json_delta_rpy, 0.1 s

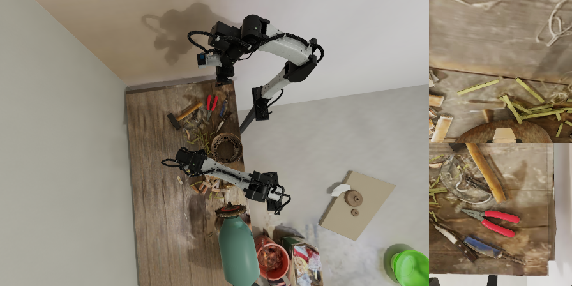R 272 -299 303, 43 1 -90, 3 -100 0, 94. L 373 47 78, -4 -15 -99, 23 -96 13, 14. Camera 313 93 960, -1 -14 -99, -100 9 0

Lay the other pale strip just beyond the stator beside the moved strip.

{"left": {"position": {"x": -0.1, "y": 0.4, "z": 0.4}, "rotation": {"roll": -0.1, "pitch": 0.0, "yaw": 0.1}, "grip": 0.10}}
